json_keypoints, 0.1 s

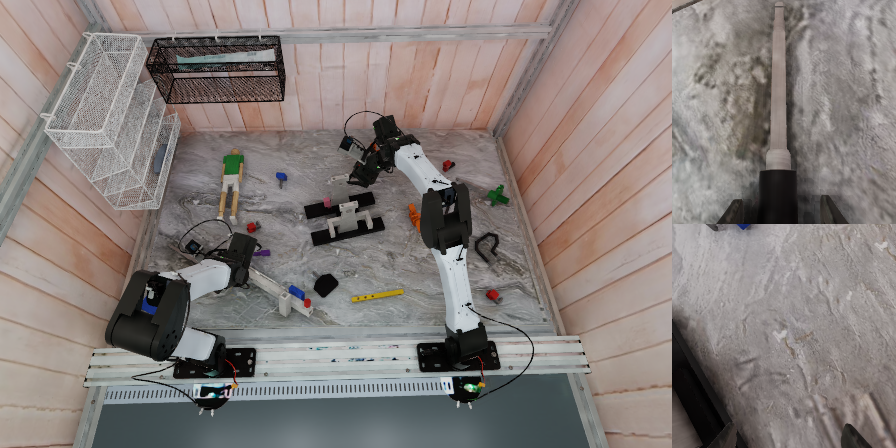R 531 -65 69, 22 60 -77, 91 -41 -6, 58. L 250 350 15, 38 61 -69, 84 -54 -2, 42. Camera -148 -5 966, 49 0 -87, -2 -100 -1
{"right": {"points": [504.3, -137.0, 161.5, 495.5, -49.1, 71.4, 566.8, -81.5, 66.9]}, "left": {"points": [203.9, 276.3, 98.5, 275.5, 333.2, 14.9, 223.7, 366.7, 16.1]}}

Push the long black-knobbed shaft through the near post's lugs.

{"right": {"points": [504.3, -137.0, 161.5, 495.7, -49.1, 71.4, 566.7, -81.3, 67.0]}, "left": {"points": [205.0, 276.5, 97.3, 277.0, 334.2, 14.6, 224.9, 367.9, 16.0]}}
